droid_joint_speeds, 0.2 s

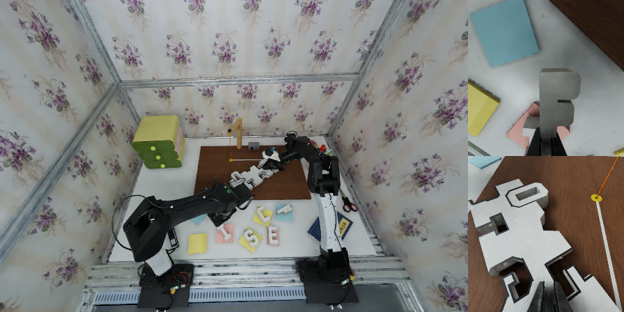R joints 4 146 122 -66 -55 -91, 473 -128 54, -6 82 -57, 100 8 1, 8. L joints -54 97 67 -63 -15 -94, 202 102 78, 19 18 -96, 64 -77 -2, 9. Camera -124 35 866, 64 0 -77, -2 -100 -2

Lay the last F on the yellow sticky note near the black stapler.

[0.00, 0.00, 0.00, 0.00, 0.00, 0.00, 0.92, -0.10, -0.39, -0.39, -0.01, 0.03, -0.08, 0.96]
